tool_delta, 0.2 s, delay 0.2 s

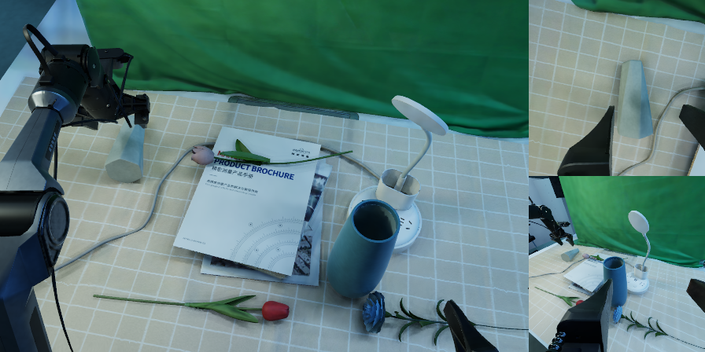R 252 478 152, -25 28 93, 97 4 25, 99. L -273 649 550, -1 94 33, 100 0 4, 85. Camera 771, 0 84 55, 100 0 0

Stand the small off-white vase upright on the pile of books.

R505500497501503497501 L502500506500498500499
